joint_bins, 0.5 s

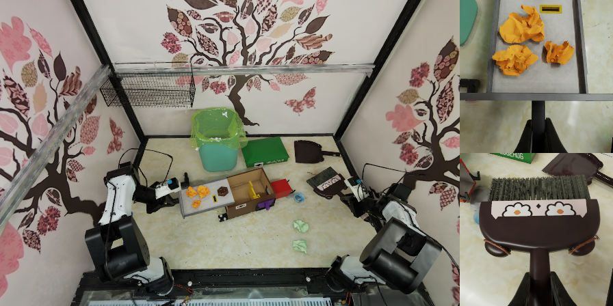R joints -43 79 44 -33 -42 -63, 279 -413 105, 66 30 -69, 46 -89 6, 22. L joints 21 85 66 -75 36 97, 253 293 153, 15 -57 -81, -97 -26 0, 12. Camera -124 62 889, 64 0 -76, -2 -100 -1

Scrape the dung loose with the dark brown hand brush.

194 147 202 68 146 115 0 128 128 128 128 128 128 0
